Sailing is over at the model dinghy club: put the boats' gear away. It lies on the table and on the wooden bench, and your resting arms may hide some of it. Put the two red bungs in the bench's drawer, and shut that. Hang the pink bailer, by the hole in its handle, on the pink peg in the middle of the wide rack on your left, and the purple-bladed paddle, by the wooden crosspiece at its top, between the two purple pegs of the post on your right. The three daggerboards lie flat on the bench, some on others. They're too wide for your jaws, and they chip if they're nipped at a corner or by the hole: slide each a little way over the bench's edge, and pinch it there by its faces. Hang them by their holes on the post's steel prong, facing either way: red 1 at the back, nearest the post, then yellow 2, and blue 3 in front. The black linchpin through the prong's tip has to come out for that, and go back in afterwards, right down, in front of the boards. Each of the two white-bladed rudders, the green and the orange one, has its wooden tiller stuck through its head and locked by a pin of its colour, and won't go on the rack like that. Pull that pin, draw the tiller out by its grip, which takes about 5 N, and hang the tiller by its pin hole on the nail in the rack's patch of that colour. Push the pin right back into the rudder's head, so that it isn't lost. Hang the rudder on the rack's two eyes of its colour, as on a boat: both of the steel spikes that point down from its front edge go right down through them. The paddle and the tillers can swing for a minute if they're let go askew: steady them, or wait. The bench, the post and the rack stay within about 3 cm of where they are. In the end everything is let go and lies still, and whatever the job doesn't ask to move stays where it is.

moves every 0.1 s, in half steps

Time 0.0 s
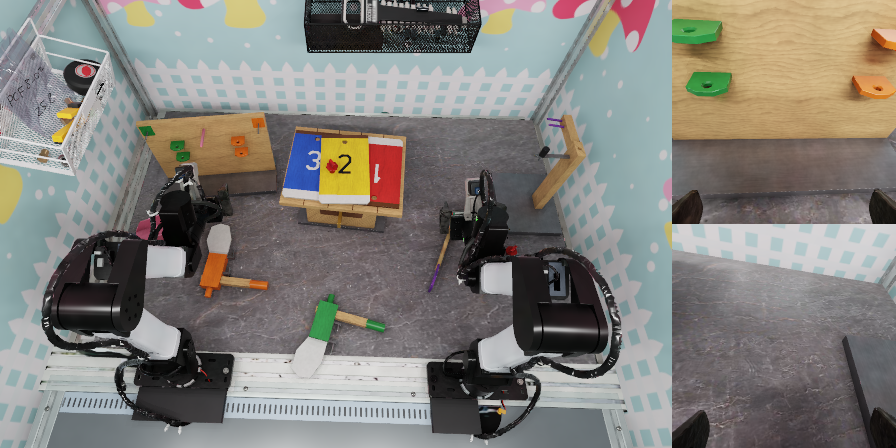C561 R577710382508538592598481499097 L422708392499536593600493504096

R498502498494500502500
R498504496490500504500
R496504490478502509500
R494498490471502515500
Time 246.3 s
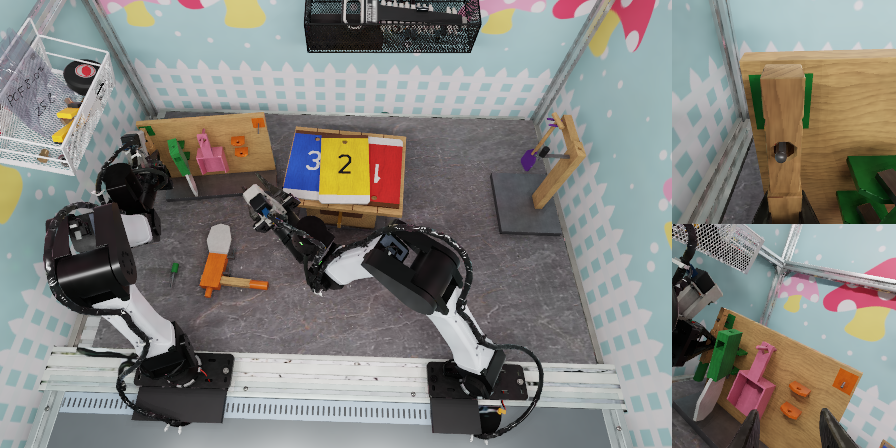C561 R454679376437476574576464554037 L392696409490521597600502509013

L499504512
L498504508
L500504504
hold
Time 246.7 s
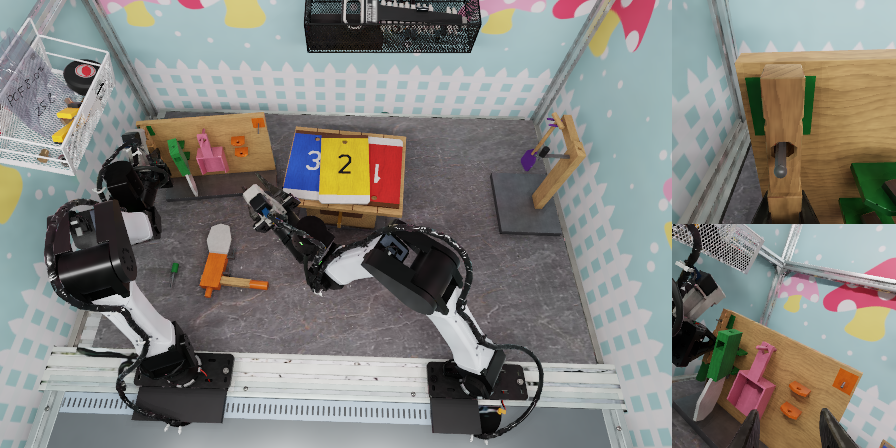C561 R454679376437476574576464554037 L391697410490521597600502510014

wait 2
L500502500502500498516
L500500500502500498516
L500500500500500498514
hold
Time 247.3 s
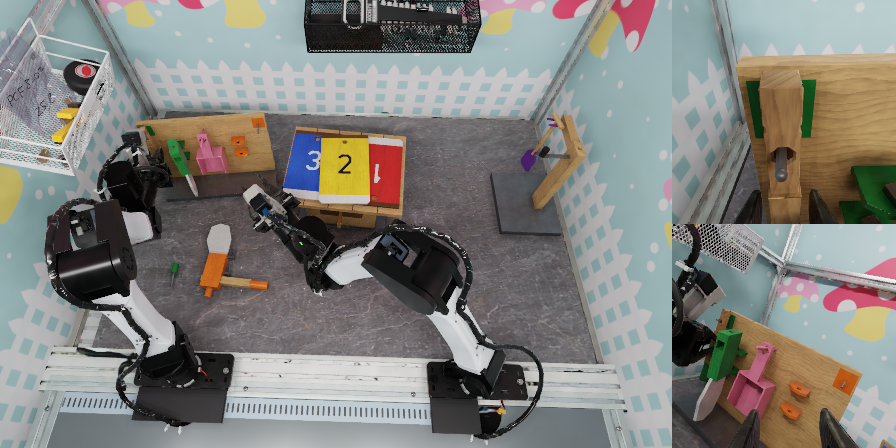C561 R454679376437476574576464554037 L391696410490520598600501510028

L500504498
L500504498
L502504490
L501502482
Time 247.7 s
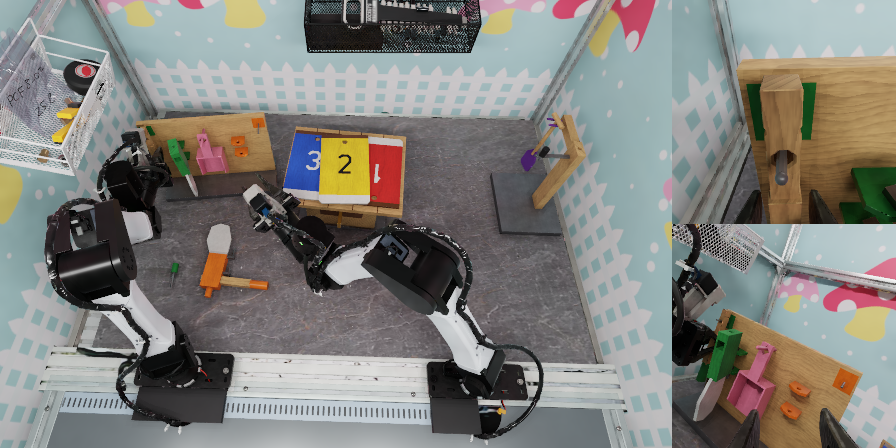C561 R454679376437476574576464554037 L391696411490520598600501510028

L504498462
L505496444
L509492424494500498500
L508492418490500500500
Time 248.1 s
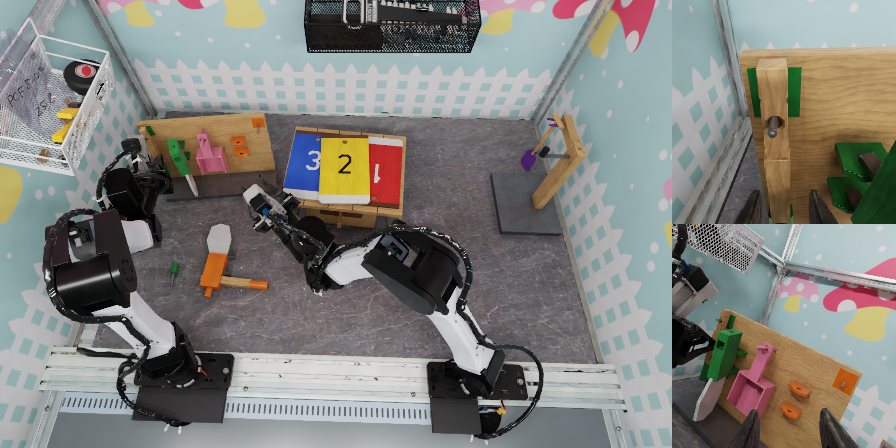C561 R454679376437476574576464554037 L393695404490520597599501510028

L508510412476498499500
L510532409462498496500
L514558411448500494500
L514578411438498493500
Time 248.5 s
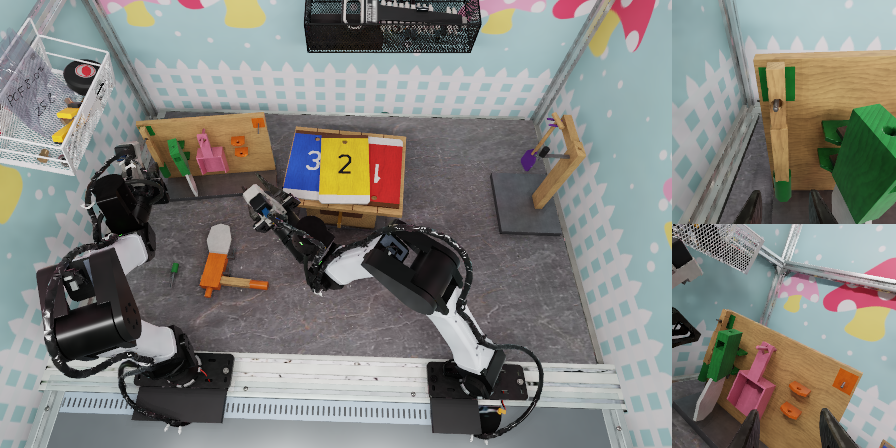C561 R454679376437476574576464554037 L394691394489529595599503511028

L514596409430500493505
L514600405426498491505
L514588407426500493505
L514574407430500495500
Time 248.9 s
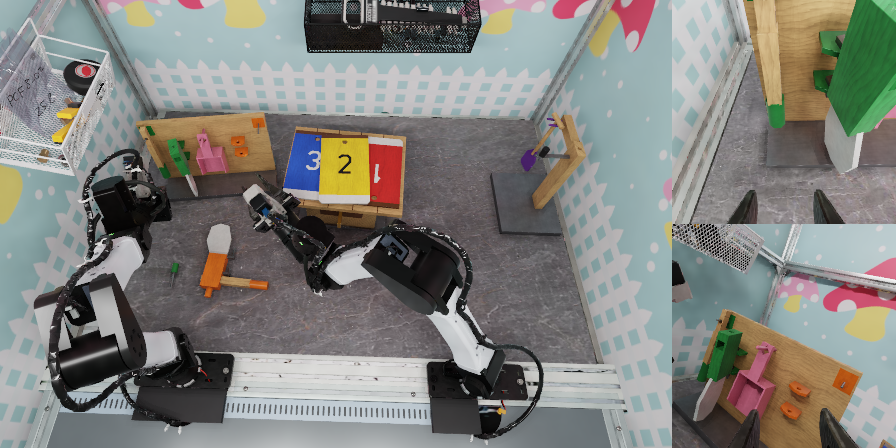C561 R454679376437476574576464554037 L396701383490556582599503510034

L516568405430502495500
L518570401430504495500
L519568397430506495500
L521566395432506495500
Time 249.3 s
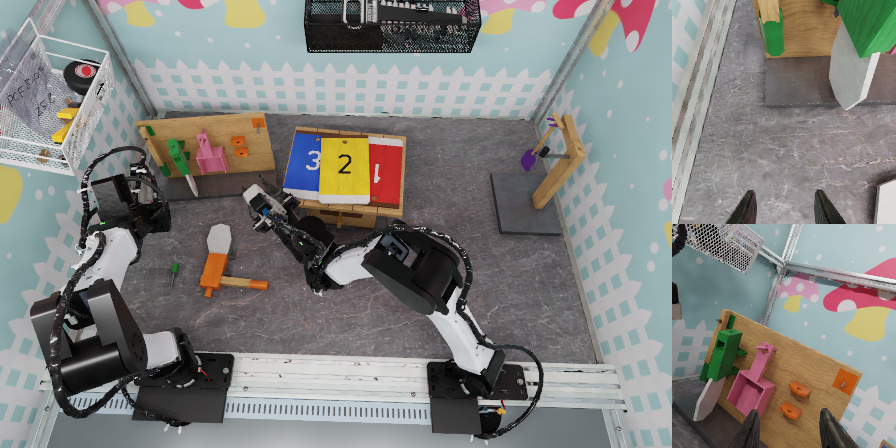C561 R454679376437476574576464554037 L397707374491576564600505508034

L523564395430508495500
L523564395430510495500
L523562399432512493500
L524554403440510493500
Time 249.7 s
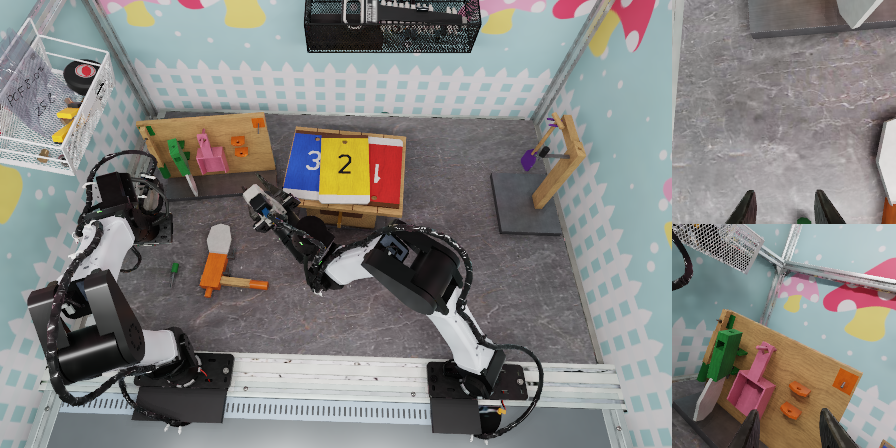C561 R454679376437476574576464554037 L399714364494591541600505504034

L522544413446510494500
L519530431460508496500
L515522439466506496500
L513520443470506495500
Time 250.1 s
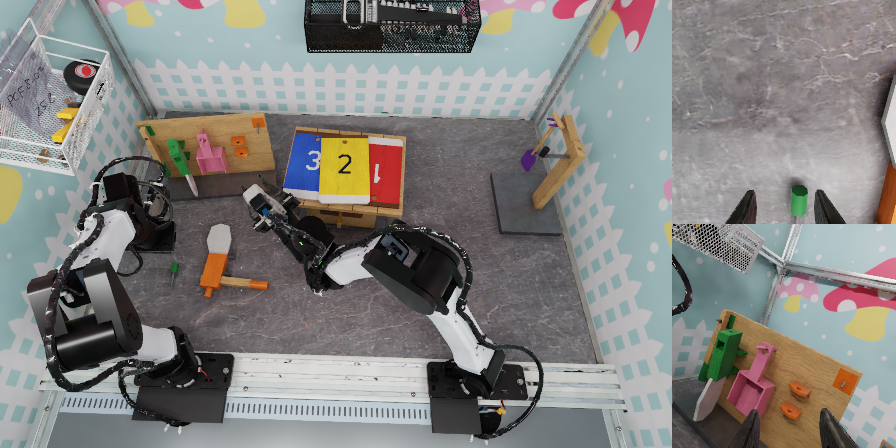C561 R454679376437476574576464554037 L400718358496596527600504500034

L514520445470506495500
L514518447472506495500
L514516447472506495500
L514512453476504495500
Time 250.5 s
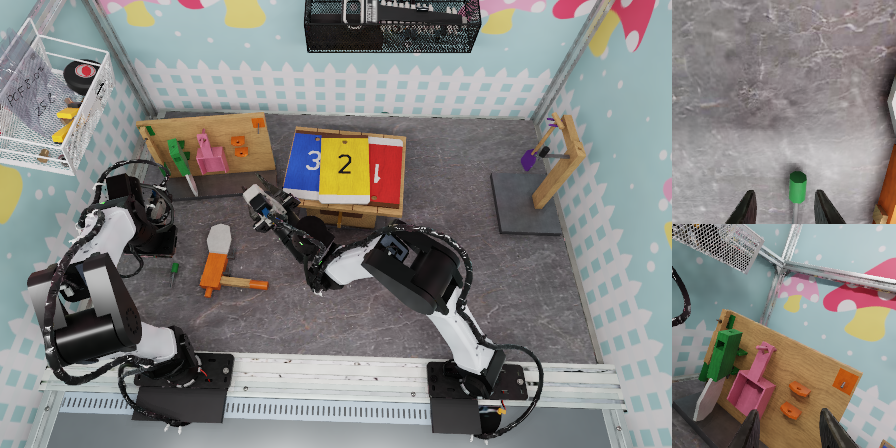C561 R454679376437476574576464554037 L401719355497598519600504498034

L514512453476504495500
L514514453476504495500
L512512457478504495500
L512508461480504495500
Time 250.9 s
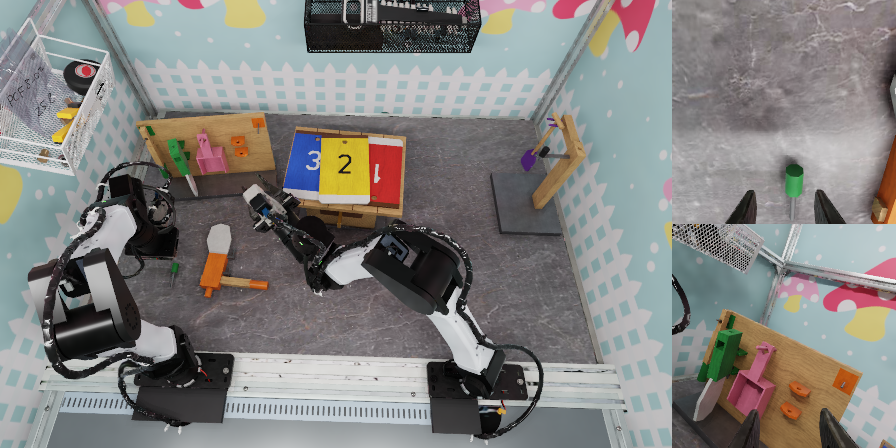C561 R454679376437476574576464554037 L402720353498599515600503497034

L510504465484504495500
L510504465486502495500
L510504465486502495500
L510506465486502495500
L510506465486502497500
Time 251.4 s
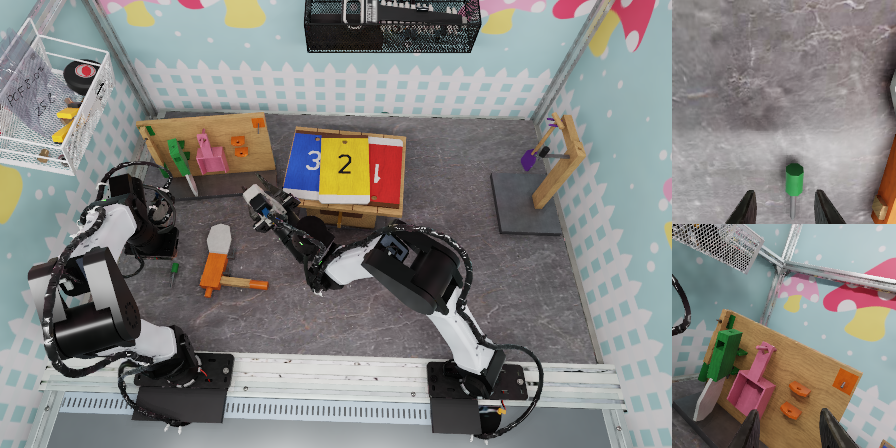C561 R454679376437476574576464554037 L402720353498599514600503496034

L510504465486502497500
L510504465486502497500
L510504465486502495500
L510506465486502495500
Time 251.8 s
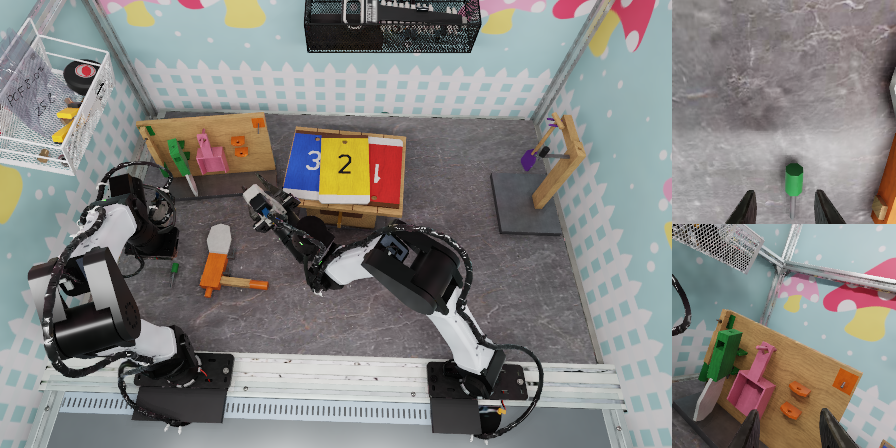C561 R454679376437476574576464554037 L402720353498599514600503496034

L510504465486502495500
L510504465486500497500
L510506465486500497500
L510504465486500497500
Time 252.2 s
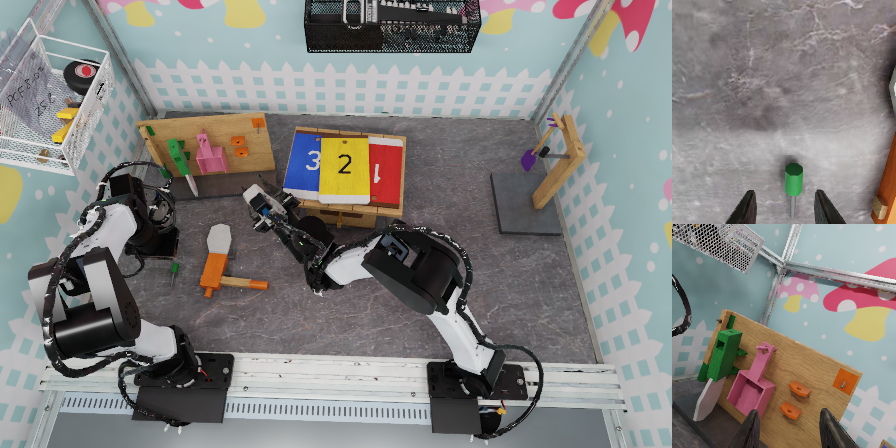C561 R454679376437476574576464554037 L402720353498599514600503496034

L510504465486502495500
L510504465486502495500
L510504465486500495500
L508504466486500495500
L508504466486500495500
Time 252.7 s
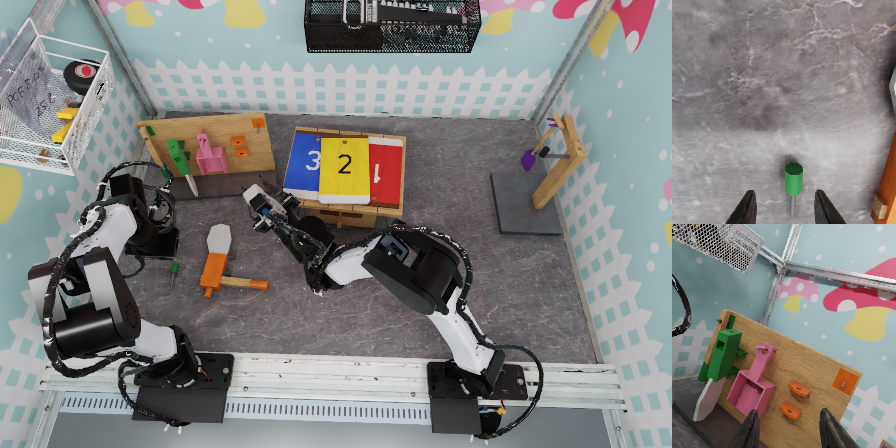C561 R454679376437476574576464554037 L402720353498599514600503496034

L508504466486500497500
L509504468486500497500
L508504466486500497500
L508504466486500495500
L511504467486502495500
L511504467486502495500
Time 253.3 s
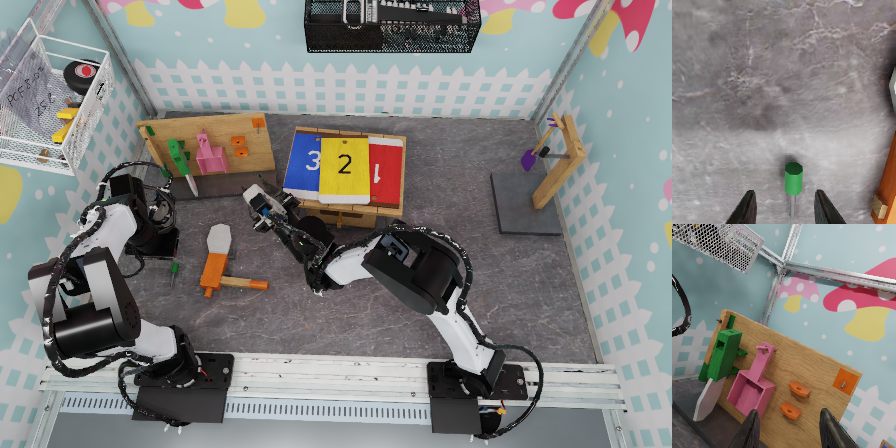C561 R454679376437476574576464554037 L402720353498599514600503496034

L509504468486500495500
L508506466486500495500
L508506466486500497500
L508506466486500497500
L508506466486500497500
L510506465486500495500
L510506465486502495500
L509504470488502495500
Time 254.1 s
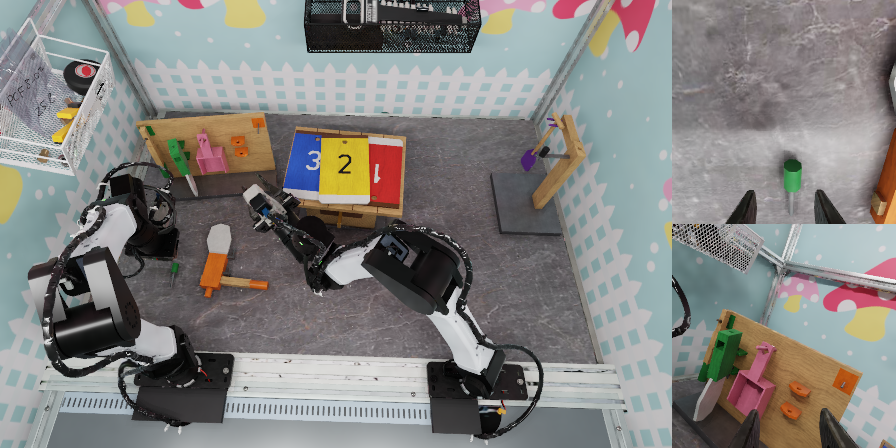C561 R454679376437476574576464554037 L402720352498599513600503496034

L509504472490500496500
L507504474490500496500
L507504474490500496500
L507504474490500496500
L507504474490500496500
L507504474490500496500
L507504474490500496500
L507504474490500496500
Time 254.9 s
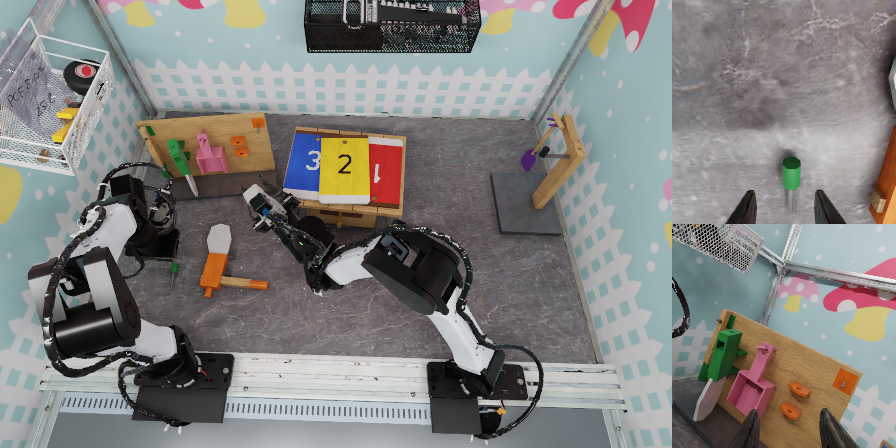C561 R454679376437476574576464554037 L402721351498599511600502496034

L505504476490500496500
L505504482494500498500
L503502488
L502502492
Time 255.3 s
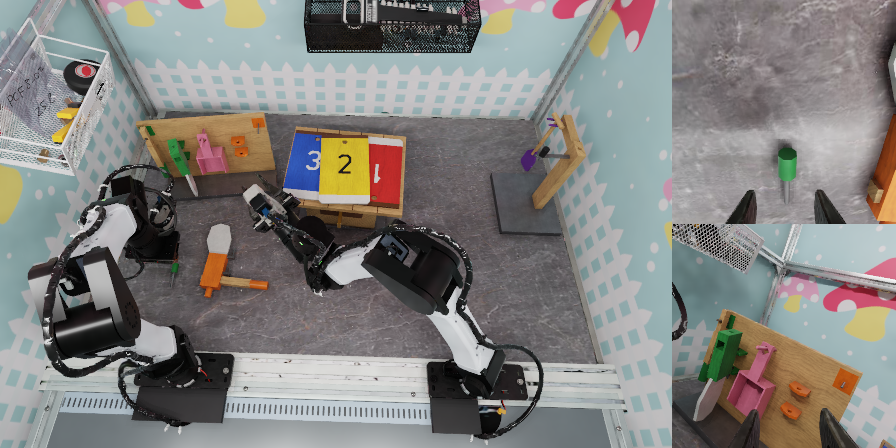C561 R454679376437476574576464554037 L403721350499600509600501496034

L502502492
L502506494
L502512494
L502524494498502500500
L502536496
L502532498
L500532502
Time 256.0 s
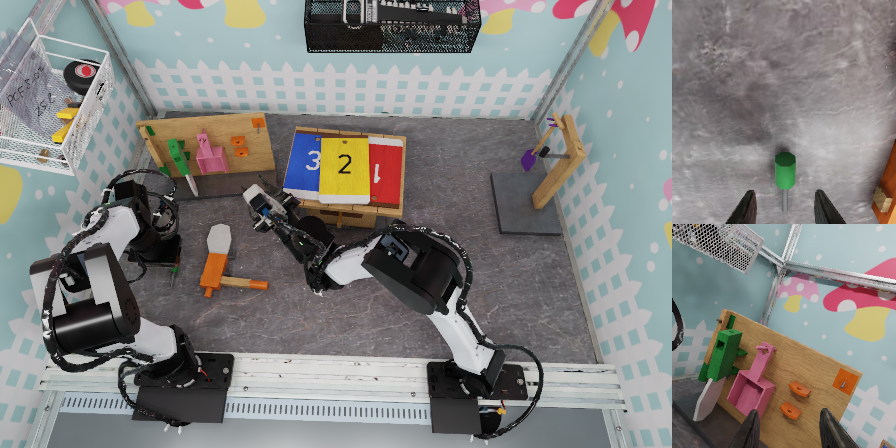C561 R454679376437476574576464554037 L403724349500600507600501496034

L500528504502502500500
L500530504
L500526502
L500524502
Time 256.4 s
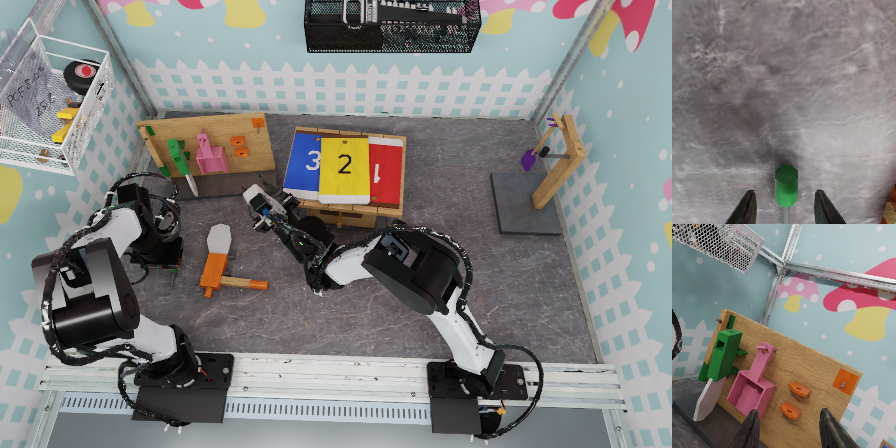C561 R454679376437476574576464554037 L403727349499600508600501495034

L500524502
L502526500
L502524500
L502520500
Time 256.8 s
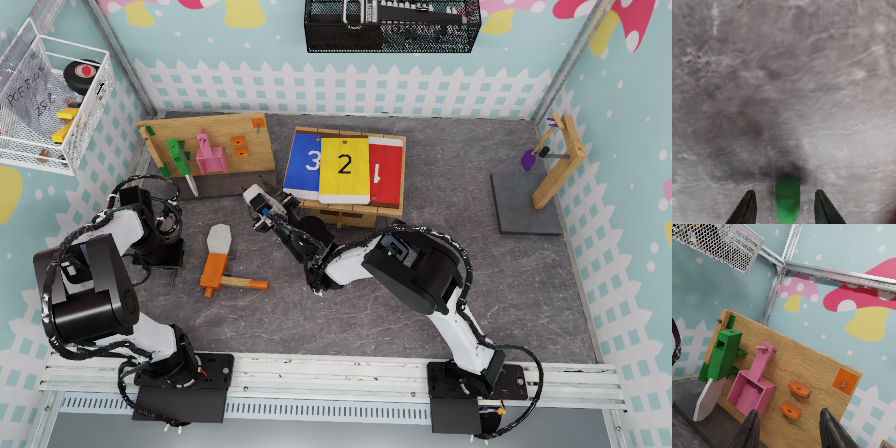C561 R454679376437476574576464554037 L403730350499600508600501495034

L502516500
L502512498
L502510498
L502510496
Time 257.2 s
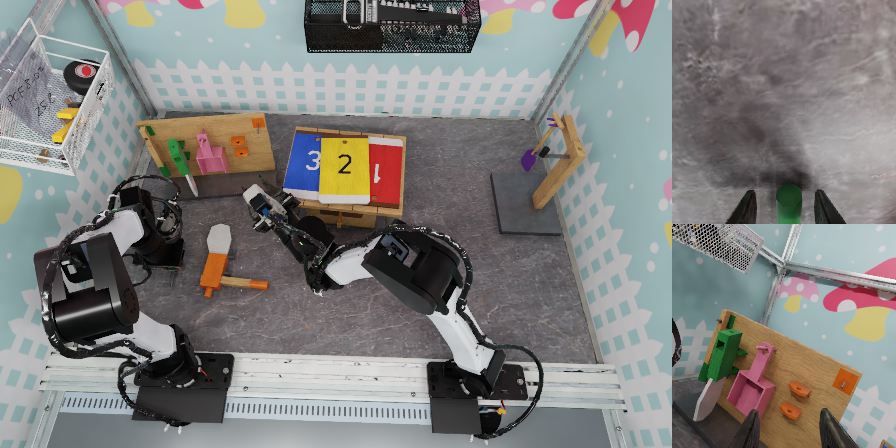C561 R454679376437476574576464554037 L402730350499600509600501495034

L502510496
L504510496
L504510496
L504510496
L504510496
L504510496
L502508496
L502506498
hold
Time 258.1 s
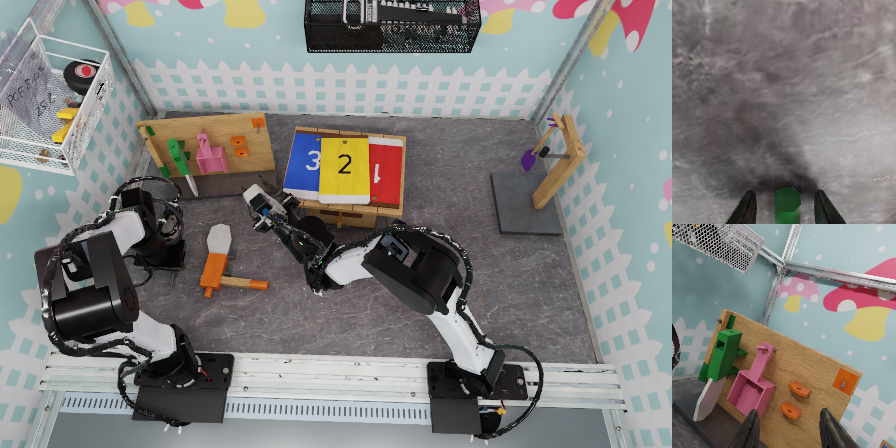C561 R454679376437476574576464554037 L403731350499600508600501495034

hold
hold
hold
L502500498498502500465
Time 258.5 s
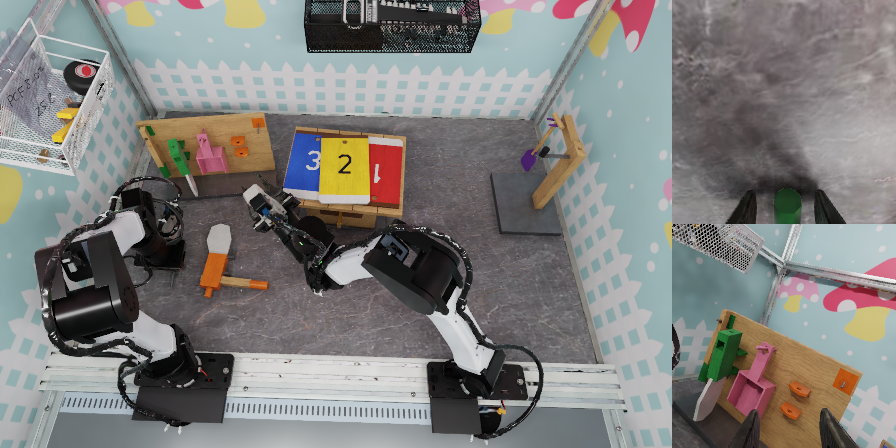C561 R454679376437476574576464554037 L403731350499600508600501495025

L502500498498502500465
L500500500500502500485
L500500498500500500487
L500500498500500500487
L500500498500500500487
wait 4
L500490500500500500509
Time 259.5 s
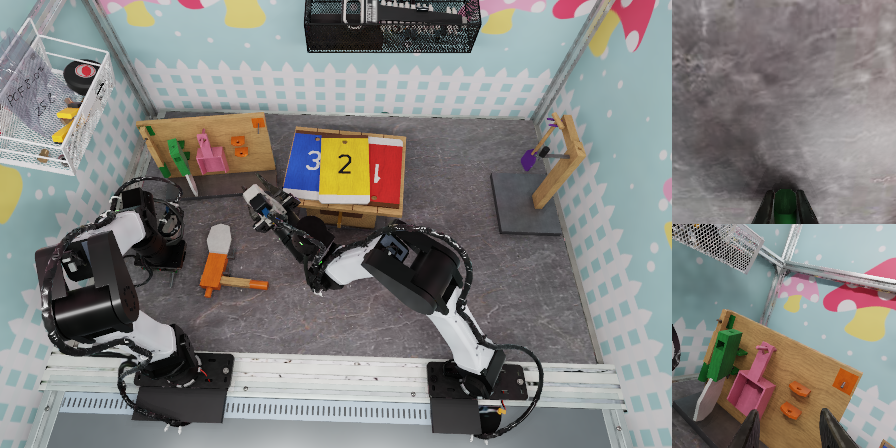C561 R454679376437476574576464554037 L403731350499600508600501494013

L500482500
L500458504504500502500
L500434510508500506500
L501408528521500513500
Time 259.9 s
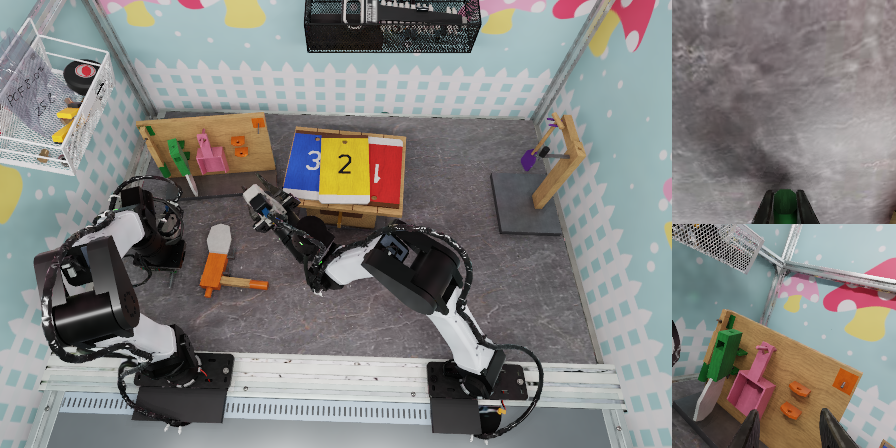C561 R454679376437476574576464554037 L403728349498600509600502493013

L502396542531498519500
L504394548539496522500
L504396550541492522500
L500394554547488522500
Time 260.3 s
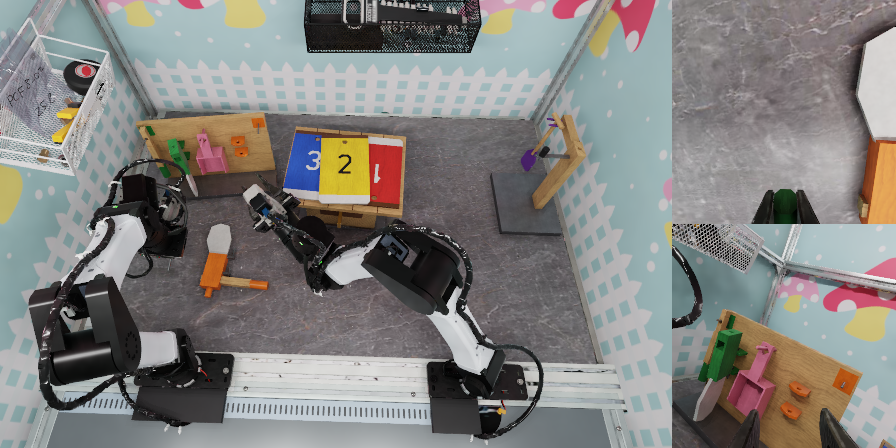C561 R454679376437476574576464554037 L406714355490596526599513491013

L499390560551486522500
L497386566557484521500
L495380572559484519500
L495376574563484517500
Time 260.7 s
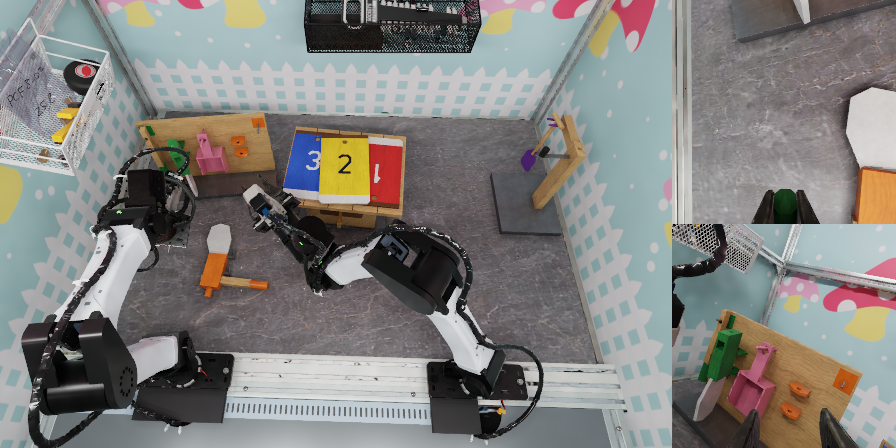C561 R454679376437476574576464554037 L408703361480587546597524497013

L493372576567484513500
L495368576569484511500
L497364574570482507500
L499362574572484505500
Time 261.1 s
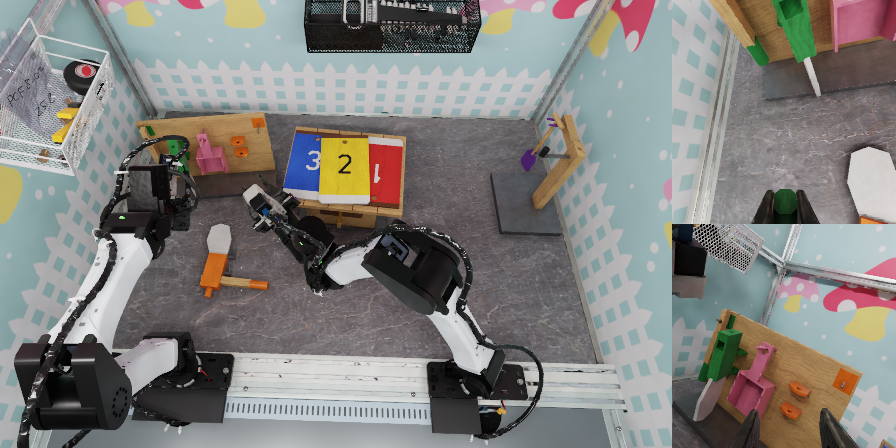C561 R454679376437476574576464554037 L410691370474572565596528507013

L499358572574484503500
L499354570576484499500
L499354568576484495500
L501354564576484491500
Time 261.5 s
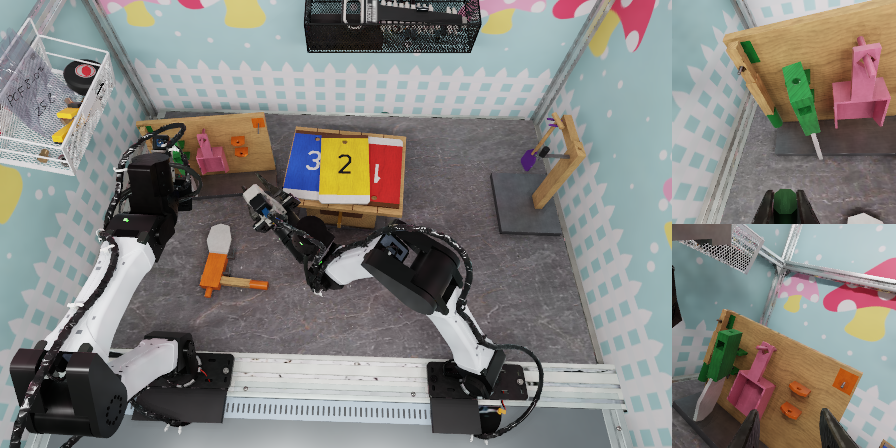C561 R454679376437476574576464554037 L411678379470552580595526518013

L501354562576486489500
L497370570573486487500
L492386578573488485500
L486420587565490487500
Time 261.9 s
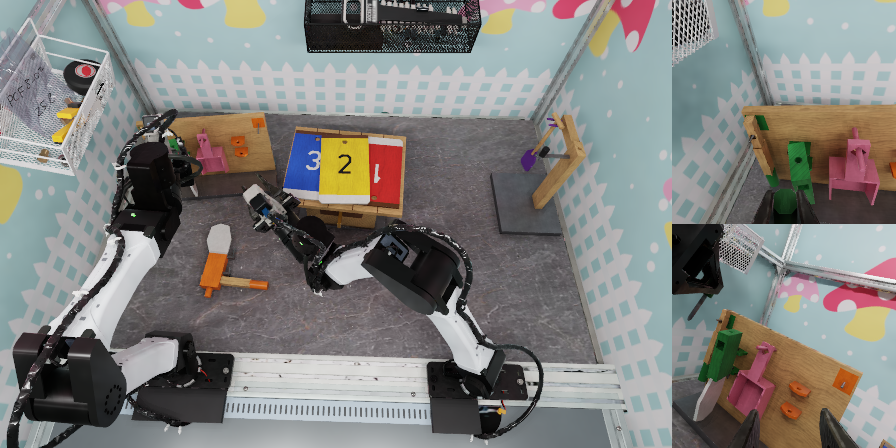C561 R454679376437476574576464554037 L412667389469530590595516528013

L482440581557492487500
L481448571552494490500
L480442545544494490500
L483446533540496492500
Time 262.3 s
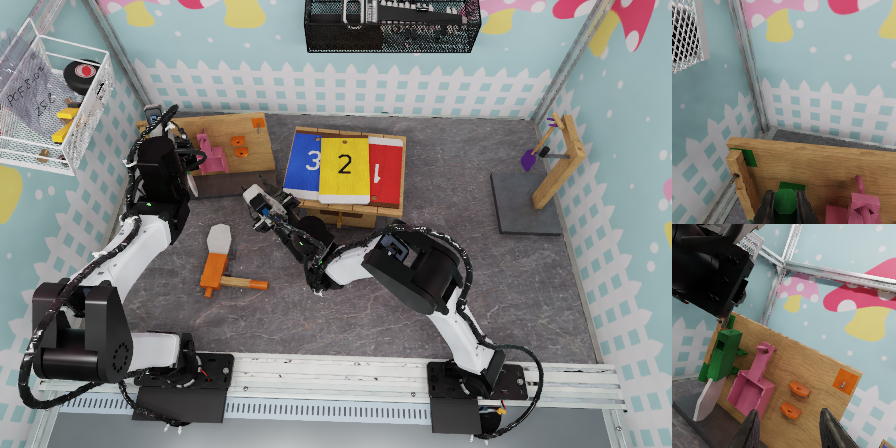C561 R454679376437476574576464554037 L410668400467519593594509532013

L485454527536498492500
L485470525530498493500
L487478523526498495500
L491470514524498495500
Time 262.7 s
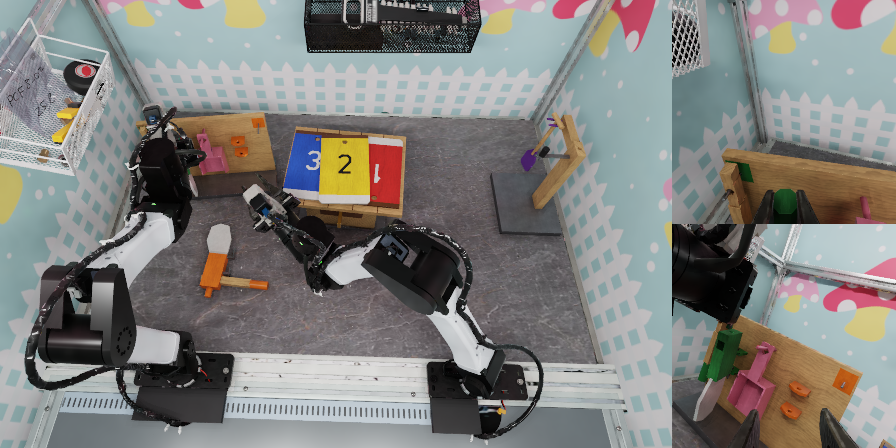C561 R454679376437476574576464554037 L409669403466513593594506533013

L492468508522498495500
L492470504520498495500
L492480504518500495500
L490484504514498495500
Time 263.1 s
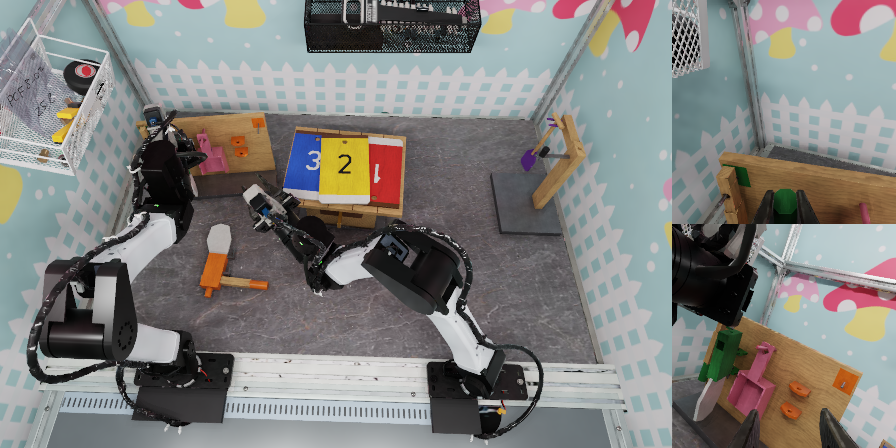C561 R454679376437476574576464554037 L409669404466510594594504533013

L492484504514500495500
L492480504514498497500
L492476502514498497500
L490476502514498497500
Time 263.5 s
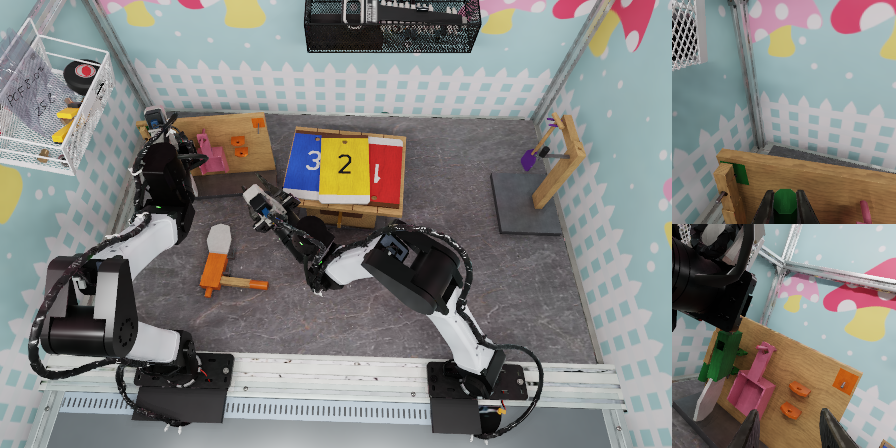C561 R454679376437476574576464554037 L409670404467510594594504533013

L492476502512498497500
L490476502512498497500
L490476502512498497500
L490476502512498497500
L492476502512498497500
L492476502512498497500
L490476502512498497500
L490476502512498497500
